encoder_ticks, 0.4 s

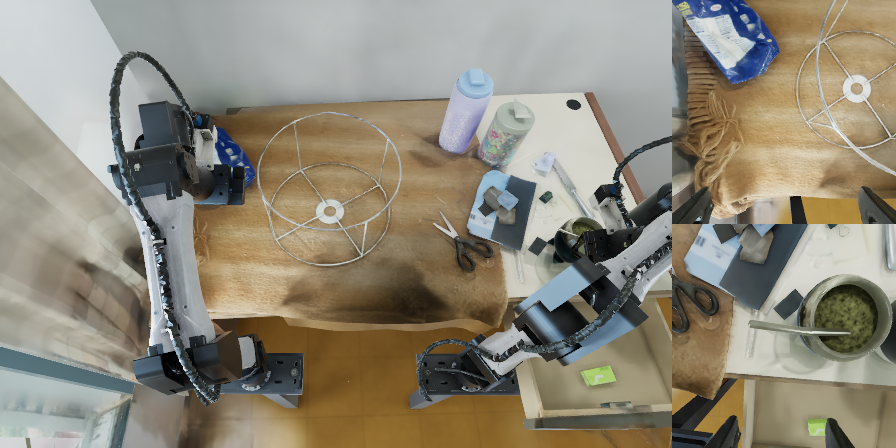R joints -57 90 83 -75 -19 -61, 212 -459 183, 35 5 -94, 10 -100 -2, 55. L joints 12 77 99 -83 7 12, 278 270 311, 49 -2 -87, -2 -100 0, 93. Camera -127 36 914, 48 2 -88, 1 -100 -2
1394,3072,2997,1200,1832,1351,55,2189,2921,3171,1099,2127,2183,93

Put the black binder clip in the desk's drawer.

1518,3109,3084,1200,1877,1498,55,2189,2921,3171,1099,2127,2183,93
